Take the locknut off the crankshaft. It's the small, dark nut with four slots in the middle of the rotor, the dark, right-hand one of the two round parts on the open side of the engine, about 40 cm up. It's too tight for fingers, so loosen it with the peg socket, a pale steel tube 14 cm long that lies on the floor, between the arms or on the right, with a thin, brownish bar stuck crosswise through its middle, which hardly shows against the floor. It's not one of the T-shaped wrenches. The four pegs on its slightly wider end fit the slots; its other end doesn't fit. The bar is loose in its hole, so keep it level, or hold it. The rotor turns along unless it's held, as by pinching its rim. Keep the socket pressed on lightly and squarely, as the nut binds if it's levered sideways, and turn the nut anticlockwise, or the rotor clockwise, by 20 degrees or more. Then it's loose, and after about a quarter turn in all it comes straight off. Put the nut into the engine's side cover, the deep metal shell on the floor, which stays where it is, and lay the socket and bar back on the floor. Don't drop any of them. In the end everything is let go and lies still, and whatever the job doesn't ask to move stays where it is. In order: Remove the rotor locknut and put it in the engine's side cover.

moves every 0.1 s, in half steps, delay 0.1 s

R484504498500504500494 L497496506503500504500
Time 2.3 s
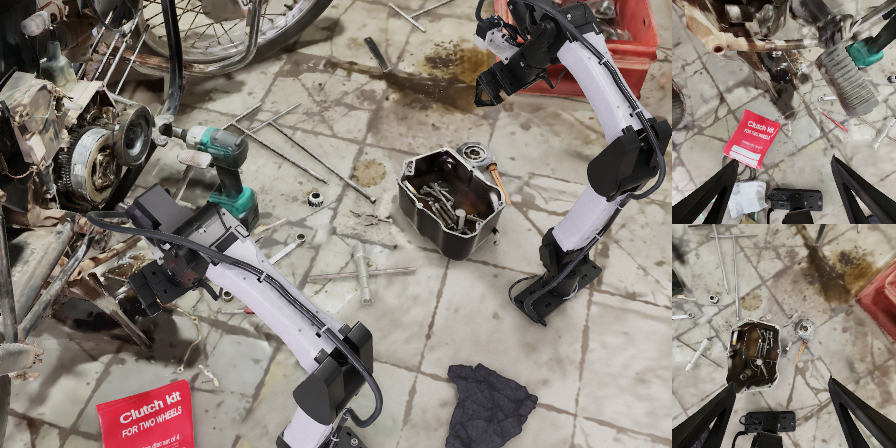C550 R572739535470588537578500563091 L433739422468588536576501565092

R468508494498506500494 L495490511505500507500
R425520485496516498483 L488474529512502518489
R396532479494528497486 L485458542519502528489
R369554466491542495486 L483448554526502535484
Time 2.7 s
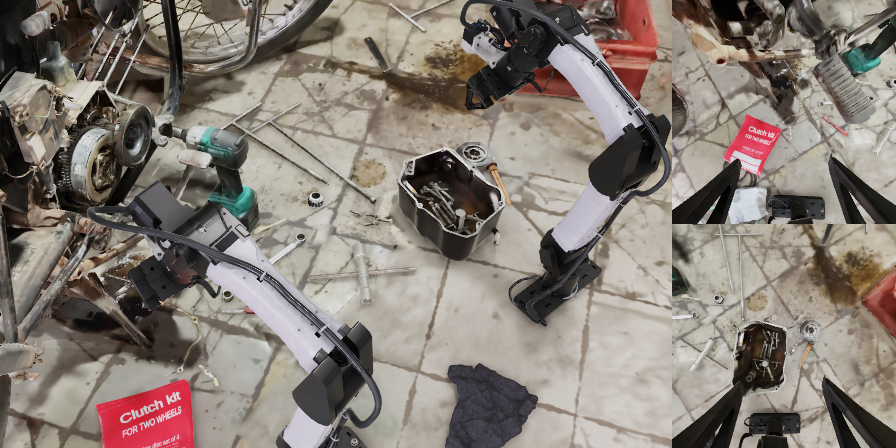C550 R558742530472589535577500563071 L430735428460581543578504563079

R362568461491554495492 L483440554529498540489
R365582449493558495500 L481436556531498542484
R372588442496560498500 L481438554529496542489
R384594429500558502500 L480442552529496540484
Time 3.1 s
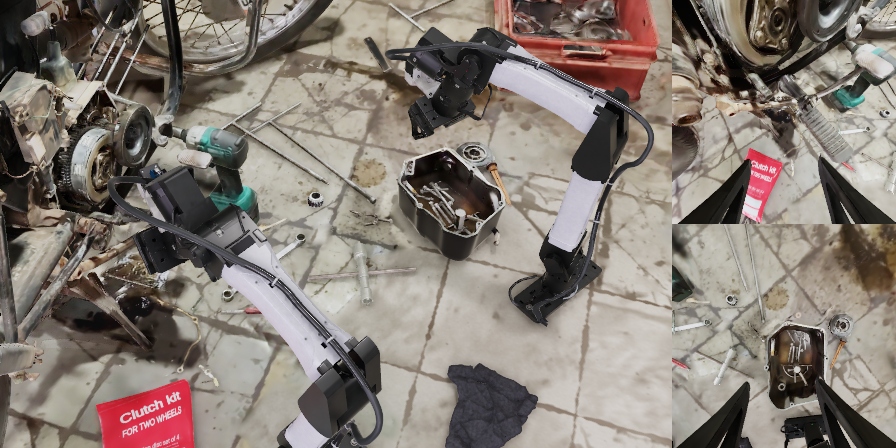C550 R536755520483593532586498551066 L427726439445562557577511562061

R391602420500556502500 L478442552527496540489
R402610411498554502500 L478442552527496540484
R407616406498552504500 L480440552527498542489
R418608411500546504500 L482446546523498539487
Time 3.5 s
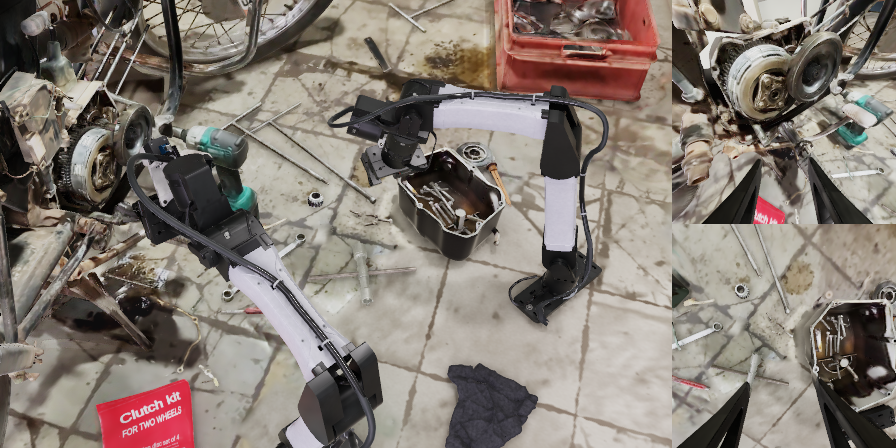C550 R517774503492594532594497533066 L422716451434535566574517565039

R432598417500542504500 L485452540520498535491
R449566441501534506500 L488468529513498526493
R456536462503526510500 L491484521506498517500
R464504485504518513500 L495498511501498510500
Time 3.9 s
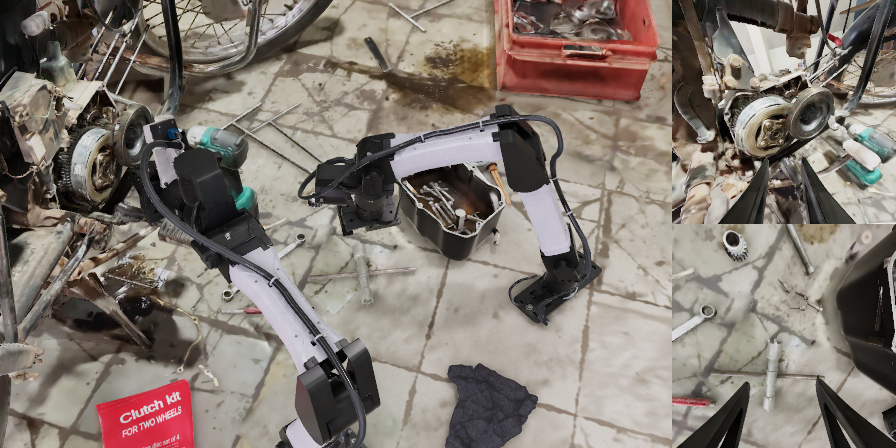C550 R511791491501595531598493519066 L419709457430516569571521567029

R468488498506512513500 L499498508499500506500
R473484503507508511500 L501498504
R477486503505504509500 L501494504
R480488502505502509500 L501494504
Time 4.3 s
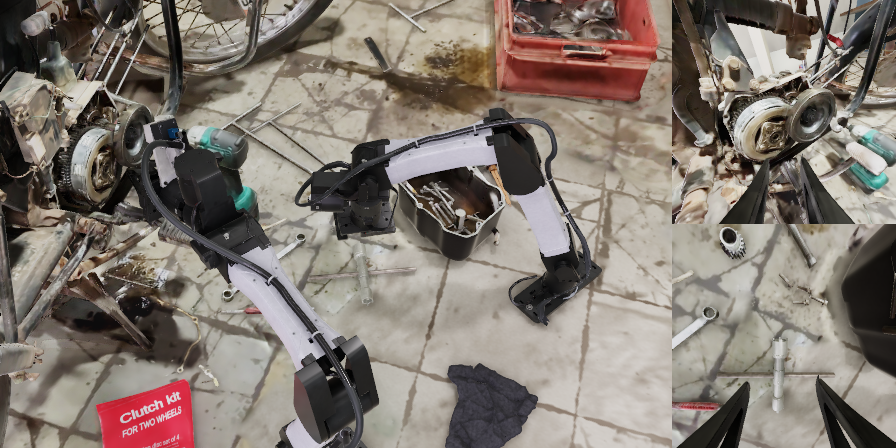C550 R509791490500595531599495515066 L419710457429516569571522567029

R480488502505502509500 L501494504
R484490500505500507500 L502494502
R488494501 L502494500
R494498501 L500496500
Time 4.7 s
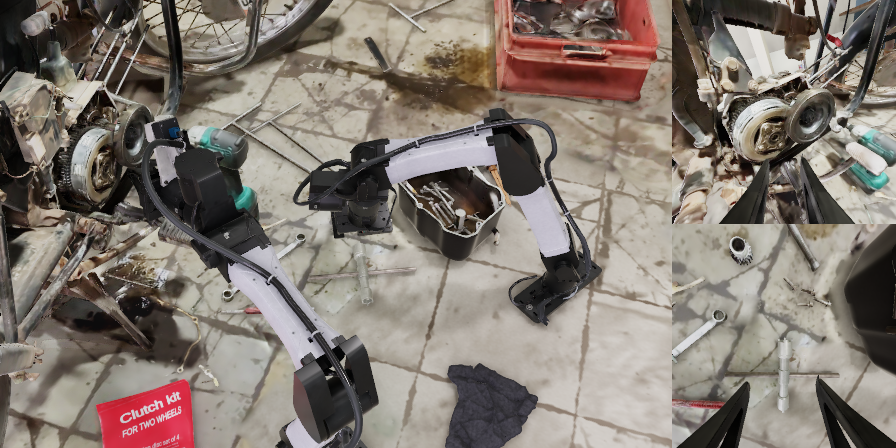C550 R507790490497594533599498514066 L419710458429515569571523567029

hold
hold
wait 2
R500504500 L506500501506498497500
R502508500 L512500501513496494500
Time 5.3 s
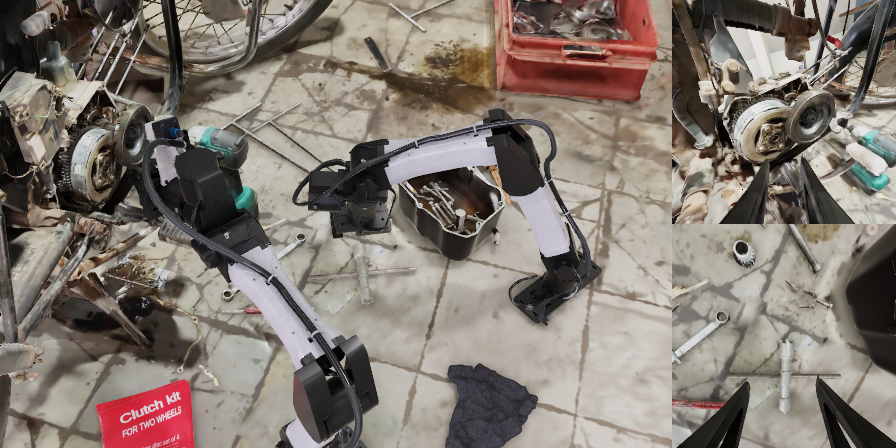C550 R506790490496594534599499514066 L419709458429514569570523567029

R504518502 L526508503529494479505
R510530503 L536512498544490467506
R518546504499502494500 L549508496564486455509
R528558505499502490500 L555504493577480447507
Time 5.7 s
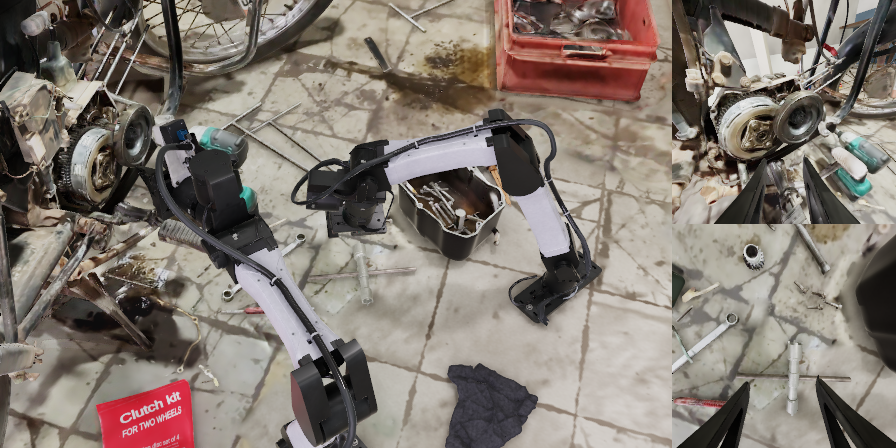C550 R504791490492594534599503514066 L425711461429510570571504571037

R527562507499502490500 L556508491582478440509
R529564512499502488500 L550514488584476438507
R528562516499502488500 L546516486586474436509
R528562518499502488500 L546516486586474436506
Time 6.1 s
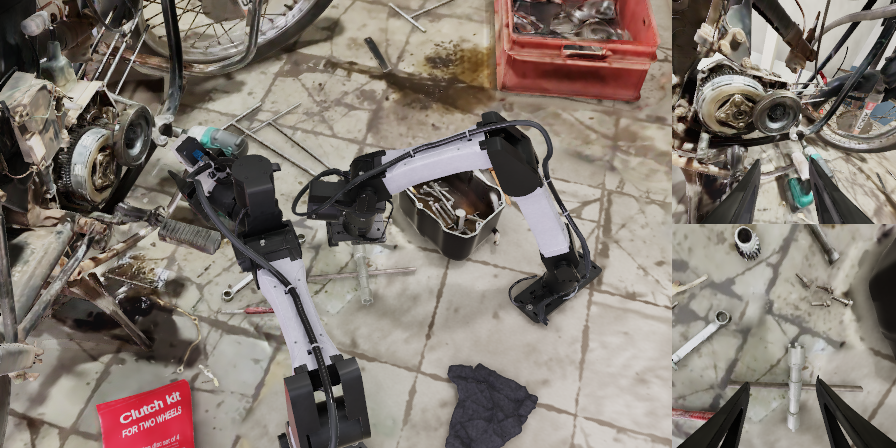C550 R504799490492594534599503514066 L437712464426502568561458567049

R526556519499502490500 L544516483587474434509
R528554522499502490500 L544516483586472436507
R528550520499500490500 L542518485586472436510
R528546518497498488500 L544524489584472436507
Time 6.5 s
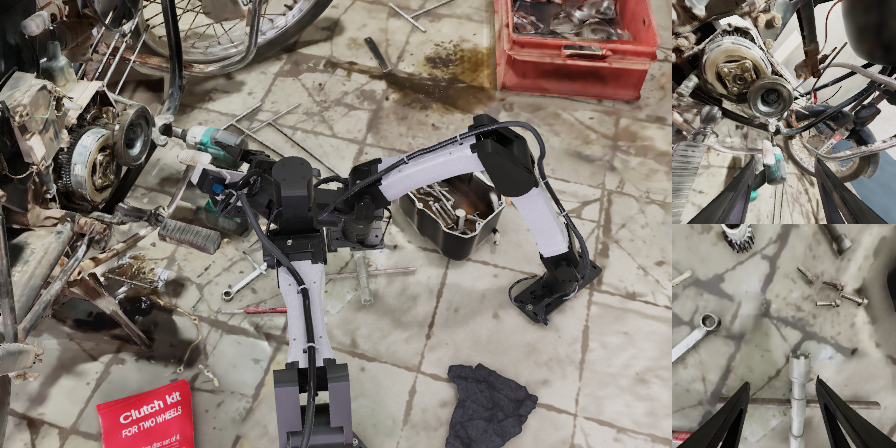C550 R504805493492594534599504512066 L450713464420498560532414541062

R528544516497498488495 L537528492578474441507
R529542514497498488495 L533522492575476447505
R529536512497498488500 L520512488559480459500
R529532510497498490500 L512504487548484468500
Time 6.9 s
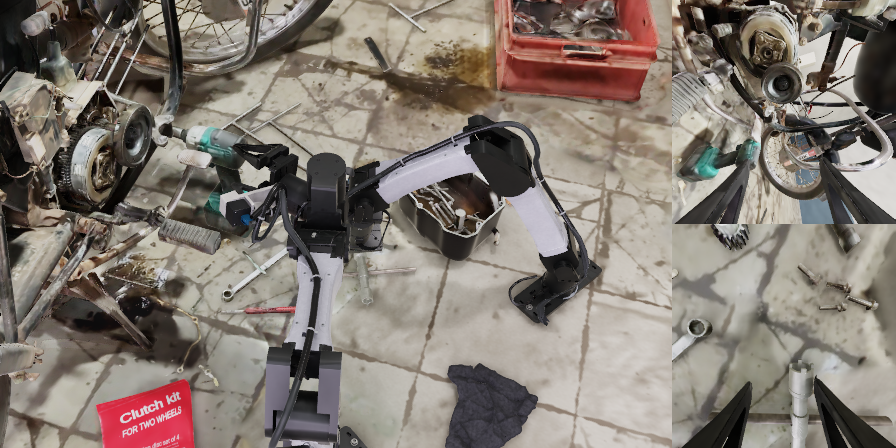C550 R503807494493594534599503513061 L456718465415501553507401514068

R529532508497498490500 L503496488533488480500
R529532508497500488500 L499492492520492488500
R530530504497500488500 L497488496513494494500
R528524503497500490500 L498488498509498495500
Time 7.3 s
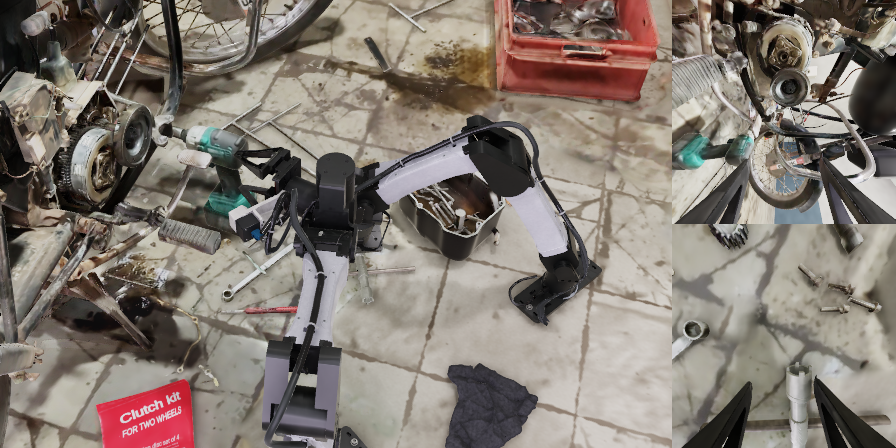C550 R504809495494594535599502513061 L457719464413501549501400505068

R526520503497500492500 L498488500506498497500
R520514504497500494500 L500486500506500497500
R512508501 L500486500
R506502499 L500492500
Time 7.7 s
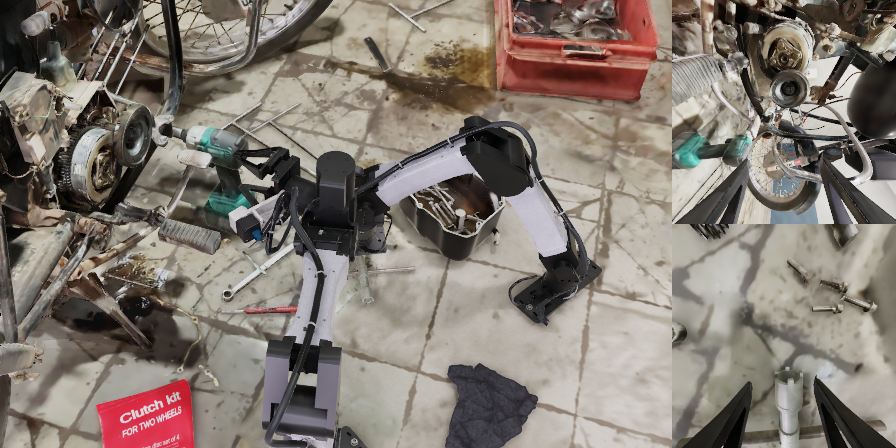C550 R507811496497594534599499513061 L456717464413501549500400503068

R502502496
hold
hold
hold
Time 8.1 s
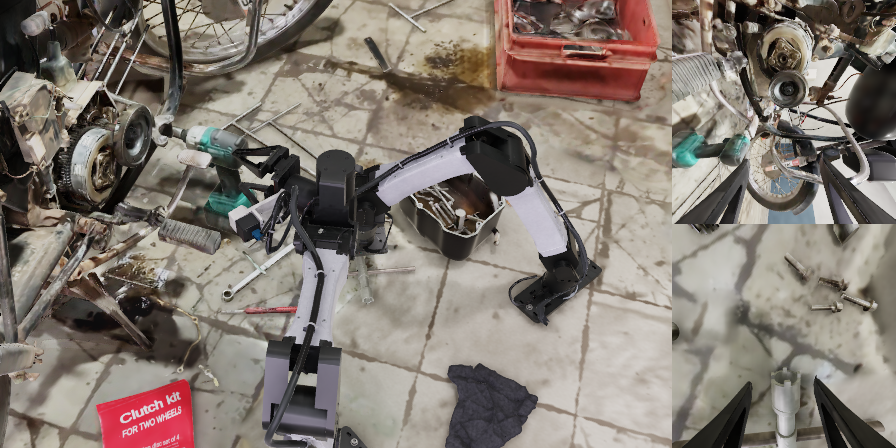C550 R507812495497594533599498513061 L456717464413501549500400502068

hold
R500498500500500500460
R500498500500500500460
R500498500500500500461
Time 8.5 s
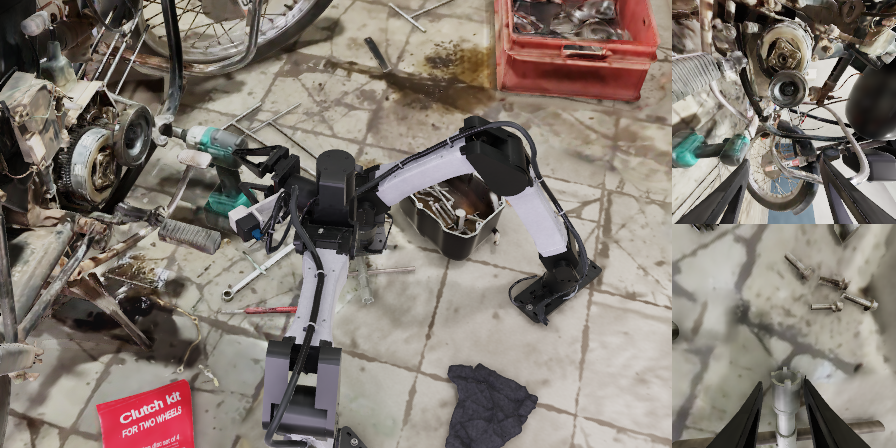C550 R507812495497594533599498513028 L456717464413501549500400502068

R500498500500500500472
R500498500500500500472
R500498500500500500472
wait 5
R498492500 L508502497498504500500
R498486500 L521506496496508498500
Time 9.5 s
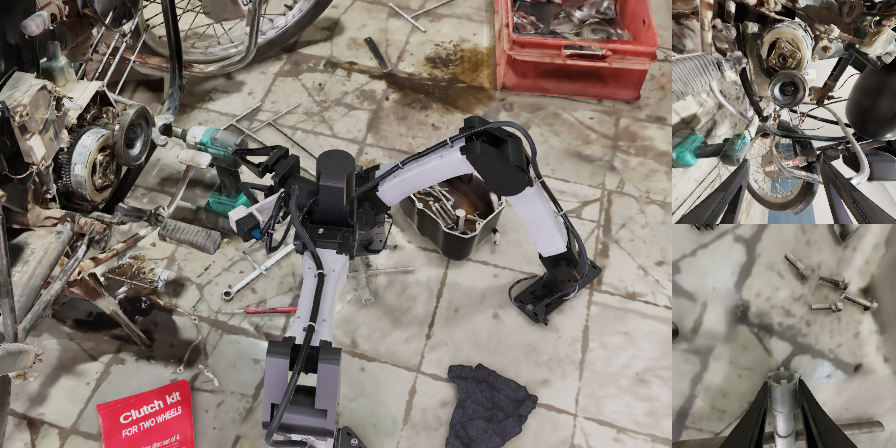C550 R507812495497594533599498513028 L457718464413502549500400505068

R496470500 L550514490497522494500
R496454501 L571518483499532488500
R490432501497502506490 L592528475502544482500
R478410499492502513490 L602548476498550480500
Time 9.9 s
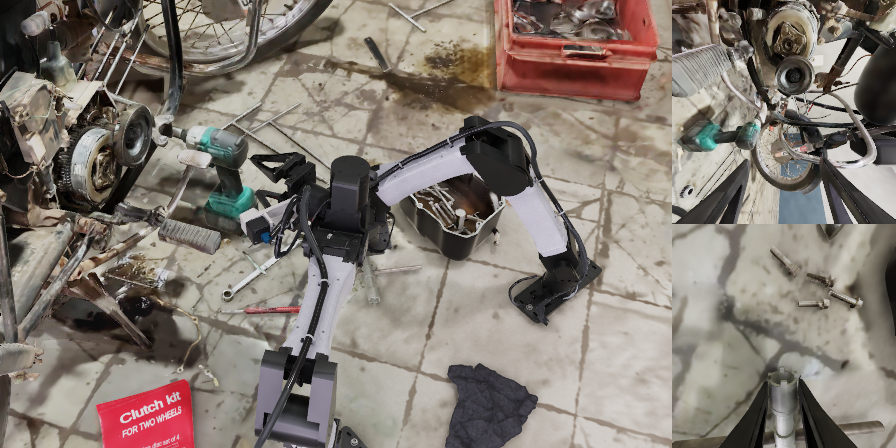C550 R512811495505595532599490513028 L467720461421508561498401510068

R474394497484506518490 L607576479495554479500
R480382496475510521490 L607592483490556481500
R487376490467512522490 L602602486486556482500
R488374486461514523490 L600606486484554484500
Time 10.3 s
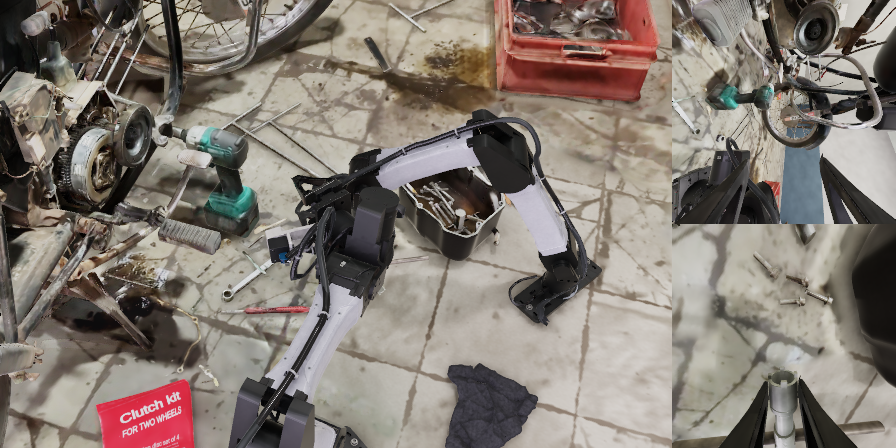C550 R514802495509597521599489509028 L485730457445517581493402517068

R488384480461512521490 L598612488482554486500
R489394478461510521490 L596618488481554490500
R485412478469506520490 L594622487479554491500
R482424482477504521490 L594620485479552491500
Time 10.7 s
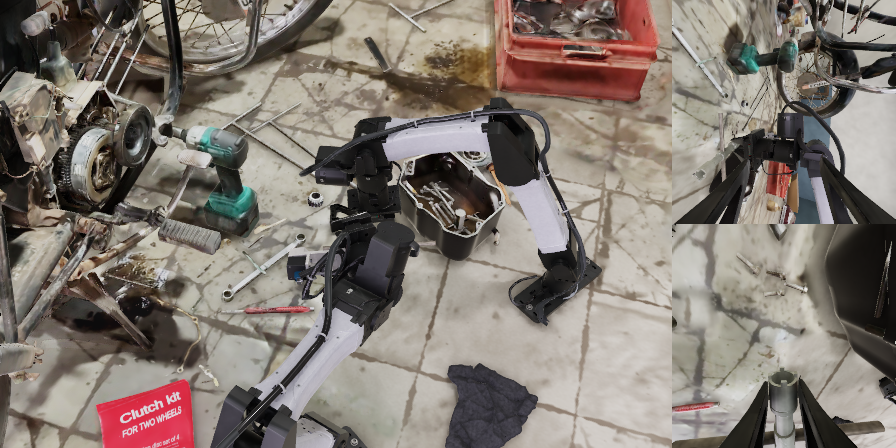C550 R517791494511599503599489503028 L500746455471528591494404527068

R478436483485502522490 L586612486481548494500
R479444487491500521490 L578606485482544496500
R481446490496500520490 L556584487486534498500
R481446494496500520490 L542568489488526501500
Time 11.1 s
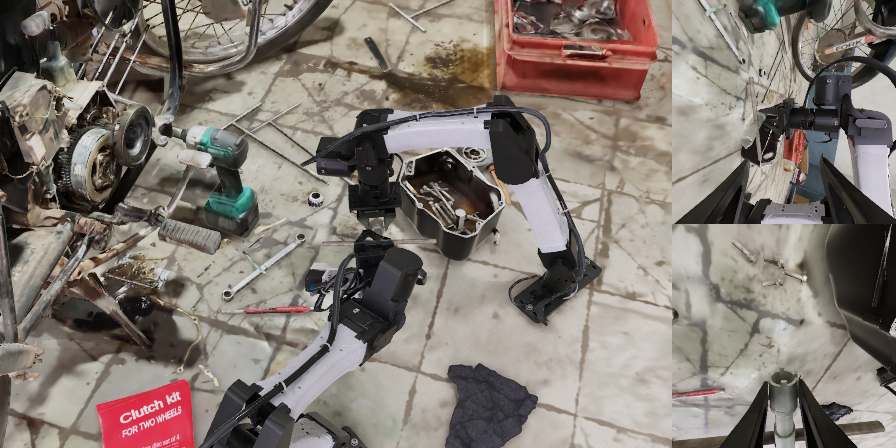C550 R517790493510600498600490502028 L513760453494536593497407536068

R481446494498500520490 L523548491490516503500
R481446494498500520490 L513538492491510505500
R484454496498500516490 L505532493493506505500
R490470497499500510490 L503530492495504505500
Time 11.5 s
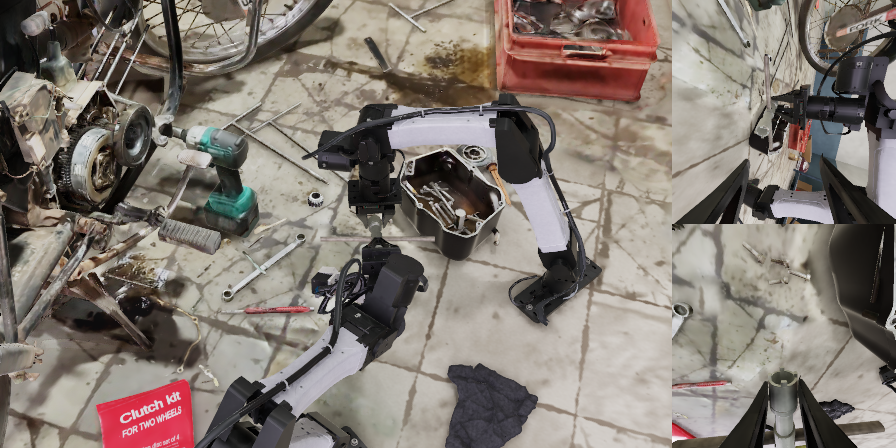C550 R515783492502600497600498502028 L515761453498537593498407537068

R496492498 L501530494495504505500
R500506498 L499530494495502505500
R500506500 L499522496496502503500
R500506500 L500512498
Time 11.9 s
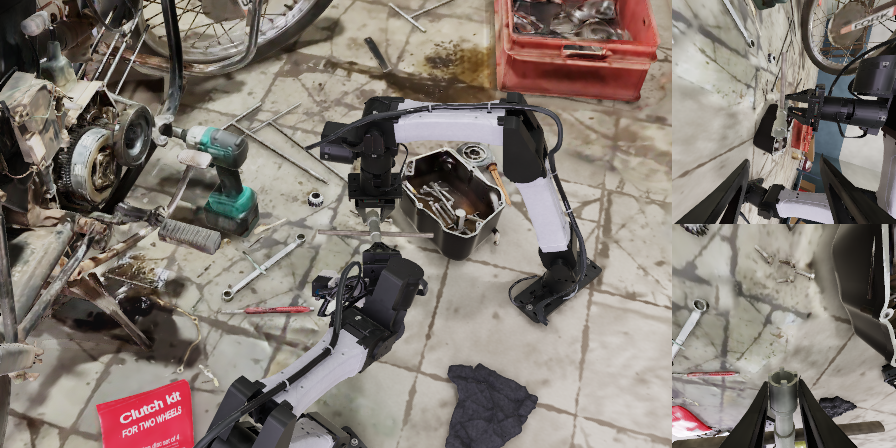C550 R514782492501600497600499502028 L515764452498539592500408539068

R500506500 L500506498
R500506500
R500506500
R500506500
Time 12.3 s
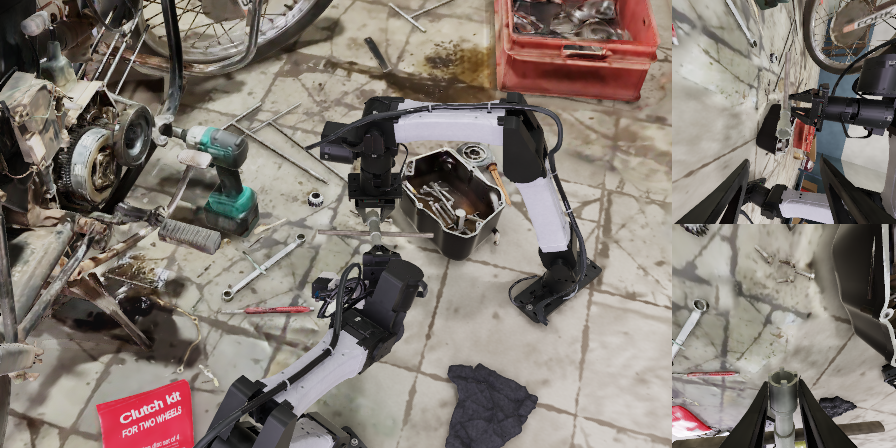C550 R514783492501600497600499502028 L515765452499540592501408540068

R500506500
R500506500
R500506500
R500506500
R500506500
R500506500
R500506500
R502504500
R502504500
R500504500
R502504500
R502504500
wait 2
L501502504502500502500
L501502510
L502510520499502508500
L500518530499502512500
L499524538498504514500
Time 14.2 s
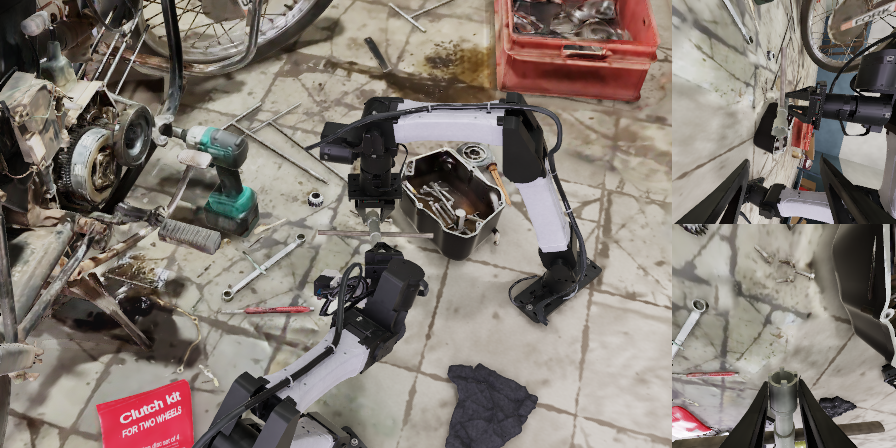C550 R514783492501600497600499502028 L517765455500537593502407537068

L495528544498504516500
L495530542496504516495
L495528538494504513495
L494522534495502509494
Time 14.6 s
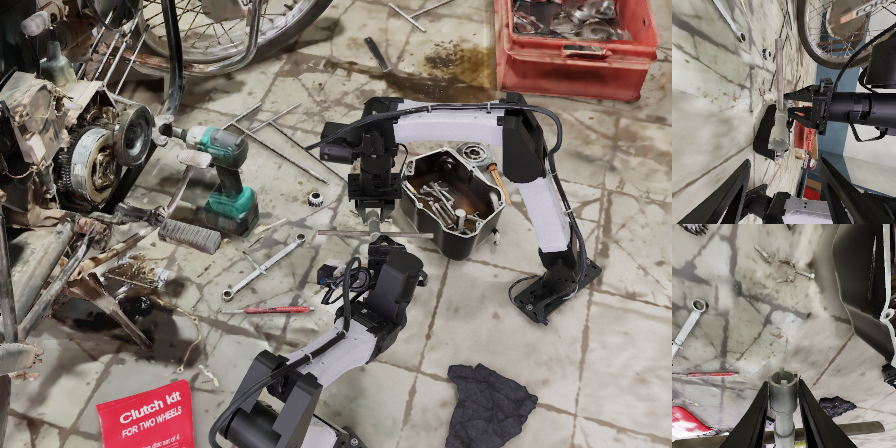C550 R514783492501600497600499502028 L517769461500537593507408537064

L494516534
L493506525
L493502525
L493496525
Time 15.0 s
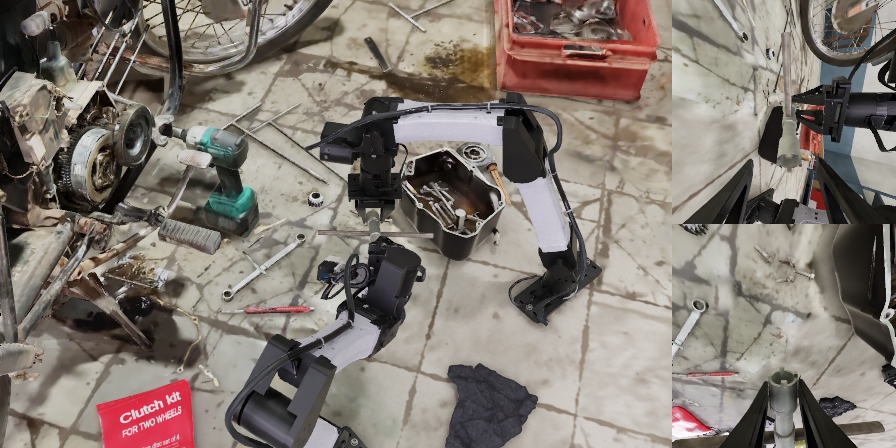C550 R514783492501600497600499502028 L517772464500539592510408539061

L495498528
L495494524
L495492526502498500491
L495488528504498499491
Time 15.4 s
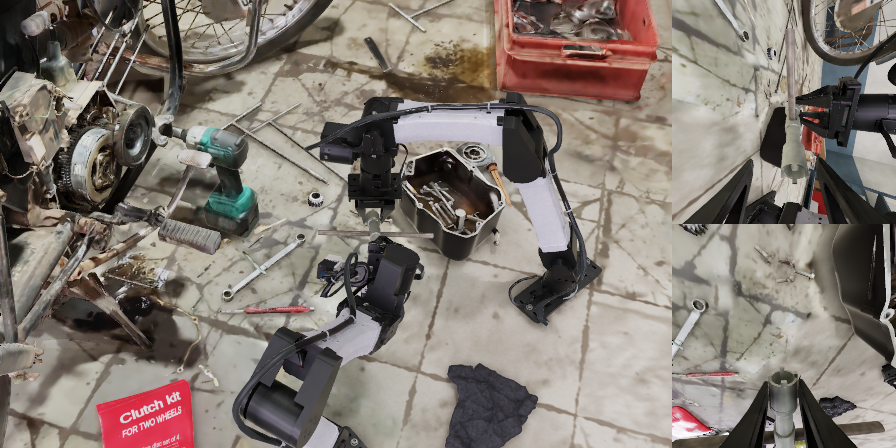C550 R514783492501600497600499502028 L517774466500540592510409540056

L495488528
L495486524504498499493
L495484522504498500493
L494484519504498500493
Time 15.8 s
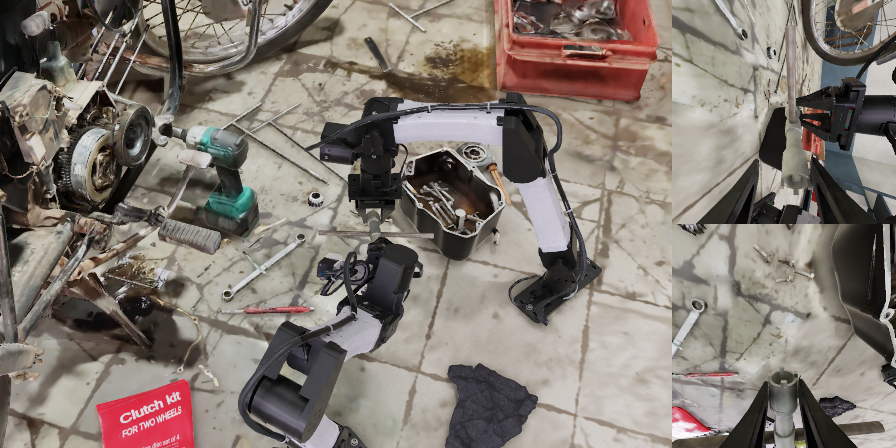C550 R514783492501600497600499502028 L517775467500540592510409539045

L494484519
L494482517
L494482517
L494482517
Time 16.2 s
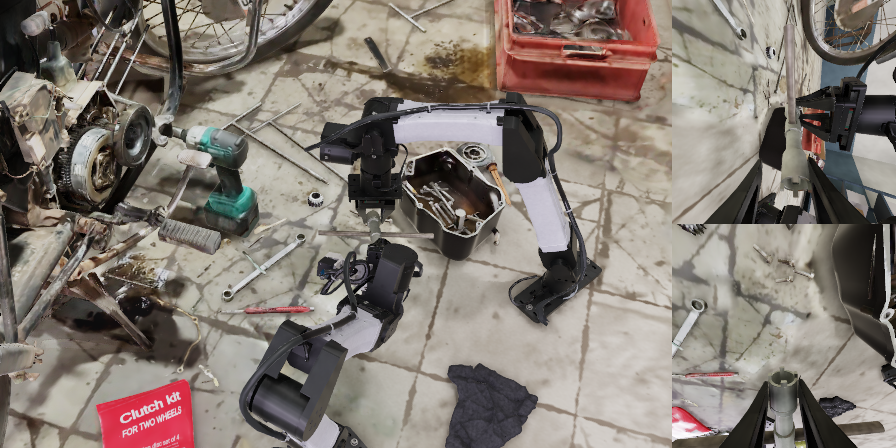C550 R514783492501600497600499502028 L517775468500540592511409539043

L496482514
L499486510
L499492506
hold
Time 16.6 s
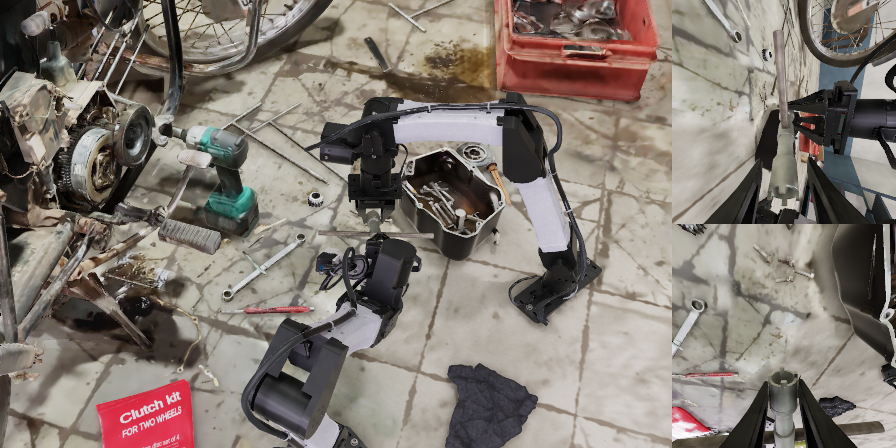C550 R514783492501600497600499502028 L516773470499538592510408538043

hold
hold
L500500500500498500460
L500500500500498500460
